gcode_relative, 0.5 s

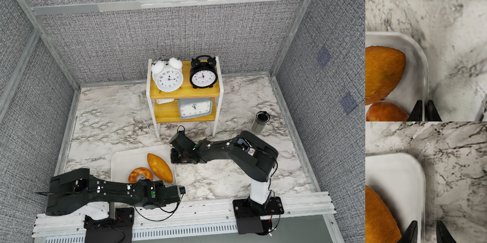R 242 27 24, 29 44 -85, 10 -90 -43, 22. L 98 97 25, 44 -6 -90, -90 -9 -44, 7. Camera -182 -6 997, 54 -2 -84, -6 -100 -2

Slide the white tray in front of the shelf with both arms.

T1 G91 G1 X-1.1 Y1.2 Z-4.9 A-0.4 B0.4 C0.4 S0.0
T2 G91 G1 X0.0 Y0.0 Z0.0 A0.0 B0.0 C0.0 S0.0
